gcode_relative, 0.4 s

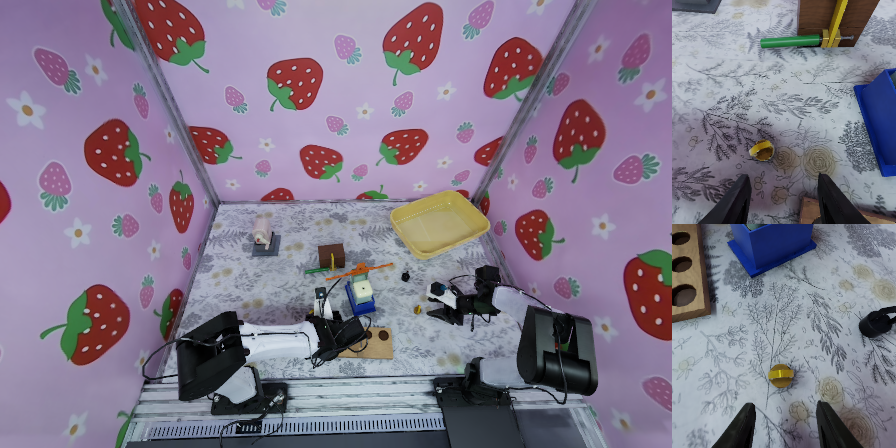R 231 -243 57, 26 67 -69, 94 -34 2, 43. L 204 109 73, 71 12 -69, 12 -99 -4, 47. Camera -128 76 911, 64 -2 -77, -3 -100 0

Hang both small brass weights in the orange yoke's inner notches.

T1 G91 G1 X0.3 Y0.1 Z-0.3 A0.0 B0.1 C0.0 S44.2
T2 G91 G1 X2.9 Y1.4 Z-15.3 A-1.5 B0.5 C12.2 S46.4
